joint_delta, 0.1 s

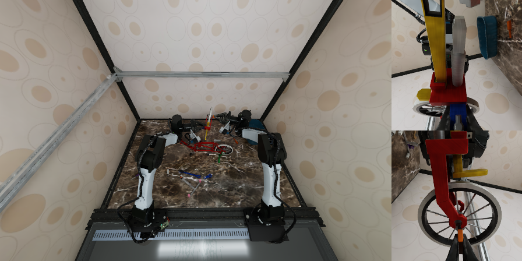R joints 7 134 93 55 -70 -92, 532 -81 243, 21 97 9, -27 -3 96, 6. L joints -18 129 84 47 65 104, 478 -4 212, 13 -99 2, 26 2 -96, 13. Camera -55 63 793, 65 -1 -76, -1 -100 1

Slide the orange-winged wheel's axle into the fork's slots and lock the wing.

R499512507497495505494 L500499499497495500487
